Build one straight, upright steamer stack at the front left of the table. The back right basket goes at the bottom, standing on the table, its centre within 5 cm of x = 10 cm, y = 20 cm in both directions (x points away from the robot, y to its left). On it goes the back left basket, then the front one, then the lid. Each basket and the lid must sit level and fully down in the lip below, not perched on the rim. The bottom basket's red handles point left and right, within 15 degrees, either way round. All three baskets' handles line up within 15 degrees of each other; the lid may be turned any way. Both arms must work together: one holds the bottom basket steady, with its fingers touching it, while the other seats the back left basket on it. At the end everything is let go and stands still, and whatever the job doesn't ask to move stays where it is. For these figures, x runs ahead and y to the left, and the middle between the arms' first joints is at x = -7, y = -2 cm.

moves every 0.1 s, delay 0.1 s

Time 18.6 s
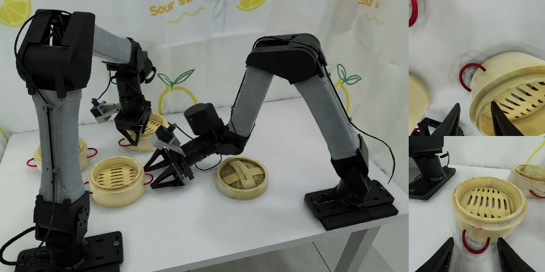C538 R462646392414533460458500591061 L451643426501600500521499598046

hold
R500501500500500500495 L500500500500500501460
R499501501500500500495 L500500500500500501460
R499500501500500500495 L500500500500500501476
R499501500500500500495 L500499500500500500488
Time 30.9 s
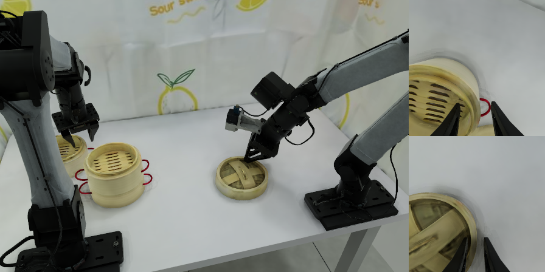C538 R526646411454588515529499596024 L415642420493599512585500553045

R496501500 L501504497
R497501499 L501502499
R497501498
R499501498
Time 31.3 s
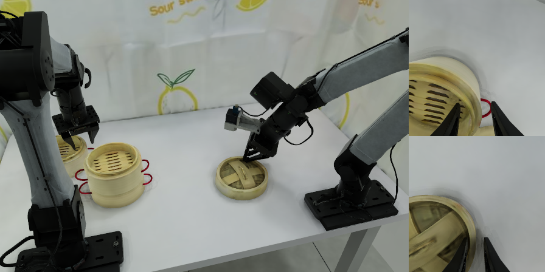C538 R525646412453587515529499596024 L415643420493599511585500553045

R500501498
hold
R500501498
hold
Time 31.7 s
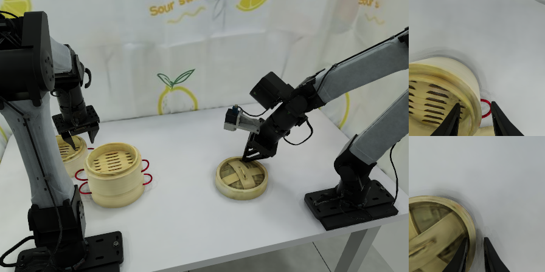C538 R525646412453587515528499596024 L415643420493599511585500553045

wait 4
R501501499499500500476 L500500499500500500460
R501501499499500500476 L500500499500500500460
R501500500500500500491 L500500500500500500476
R501500500500500499492 L500500500500500500487
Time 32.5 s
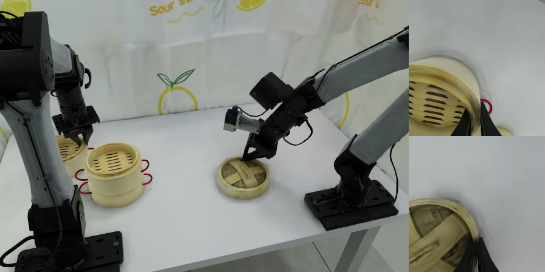C538 R524647411453587514528500596009 L415643420493599511585500553014

R501500500500500499492 L500500500500500500487
L500500500500500500487
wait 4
R493475505506500507492 L501482503503500501490
R486450510511501514492 L502464505507500501490
R476428509511503515492 L504449504508500501490
R466414508510505514492 L506436504510499502490
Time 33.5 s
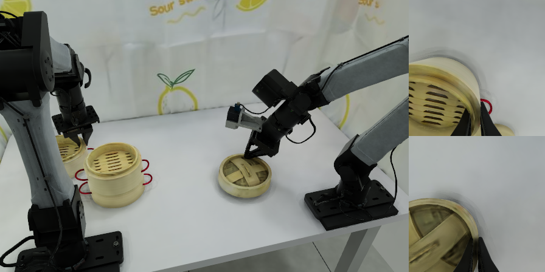C538 R524641411450585516527498596009 L415641419493599511585500553014

R462420502503508505492 L508431503510499502490
R467434497497511498492 L512435497508499501490
R472444496494514493492 L517439489505499500490
R477447495493515492492 L522441483504498500490
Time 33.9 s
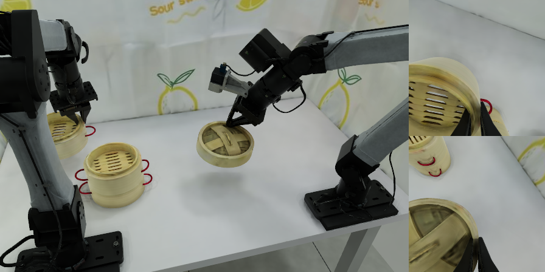C538 R511616410445581520528496596009 L418624420492598520585496552014

R484456497494514493492 L534446475503498499490
R489465498496513495492 L543452469502497499490
R498482500498511496492 L551468460498496499490
R501492501499508498492 L554481455496495499490
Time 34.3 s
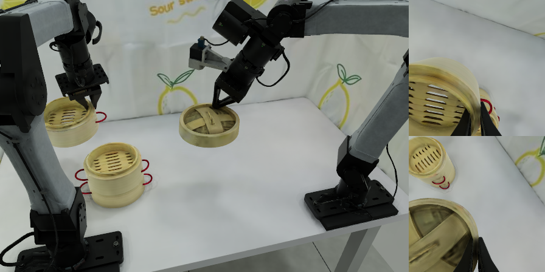C538 R504603408454587519536499593009 L431610415495598521587494549014

R500494503500506501492 L555489454495493499490
R497491505501504504492 L554494454496492498490
R493489506502503505492 L539507464496491500490
R492488506503503506492 L526518473496490501490
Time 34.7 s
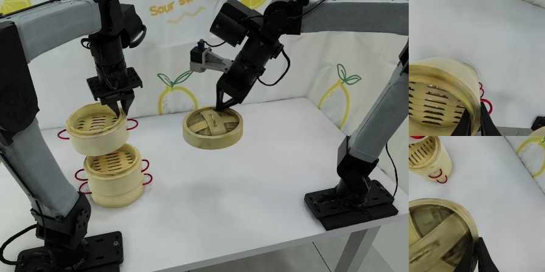C538 R506604407460590518539499592009 L452608402498599516589495546014

R491489505503503506492 L509520487497490502490
R492491505502502505492 L502516497500492502490
R493492503502501505492 L499507504502494501490
R495494502501500503492 L499502504503496501490
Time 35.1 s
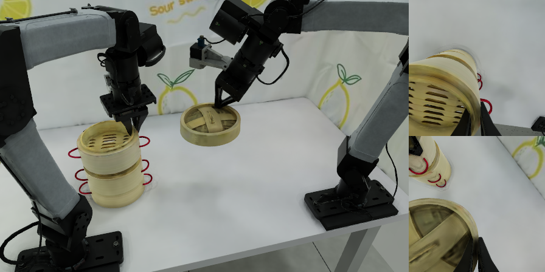C538 R505603408458588521542498591009 L457615396496599509586498552014

R498497501 L498498504503497501490
R500498500 L498498502502498502490
L497498501502498502490
L497497501502498502490
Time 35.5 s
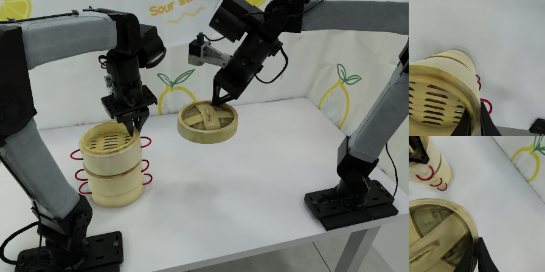C538 R504602408456587522542499591009 L457616397497599510585497553014

L497498501
L498498500
L499498500
L500498499
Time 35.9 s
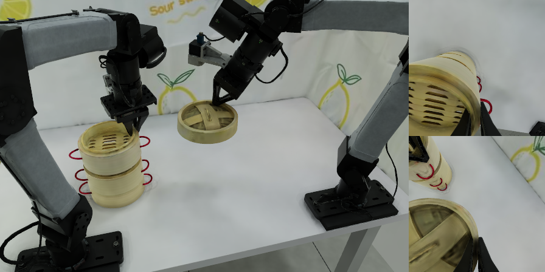C538 R504602408456587522542499591009 L457616397495599511584498554014

L500498499
hold
hold
hold
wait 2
